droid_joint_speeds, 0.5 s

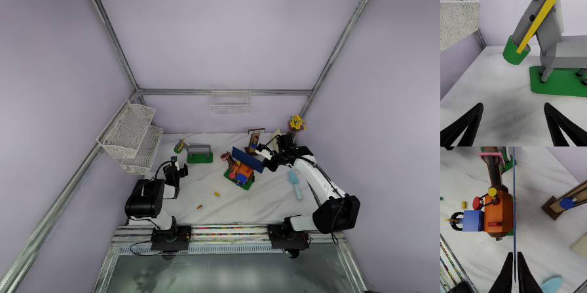R joints 9 80 73 -58 -21 -40, 311 -194 205, 33 41 -85, 80 -59 3, 5. L joints 1 92 19 50 -8 1, 380 329 81, 91 14 -39, 12 -99 -7, 95. Camera -125 63 892, 63 -2 -77, -1 -100 1

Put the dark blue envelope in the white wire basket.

[0.02, -0.04, 0.24, -0.07, 0.08, -0.04, 1.00, 0.00, 0.00, 0.00, 0.00, 0.00, 0.00, 0.00]
